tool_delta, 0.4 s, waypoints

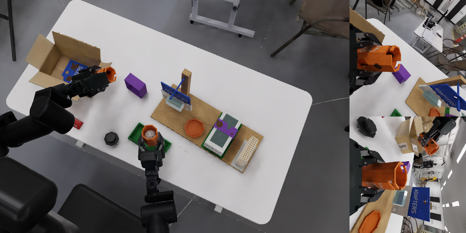R -91 1243 322, -7 24 97, 100 -1 8, 56. L -275 1139 518, 37 72 59, 32 50 -81, 56. Camera 1340, 0 95 31, 100 0 0

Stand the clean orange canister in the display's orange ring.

R500499500500500500490 L473475506482492471490
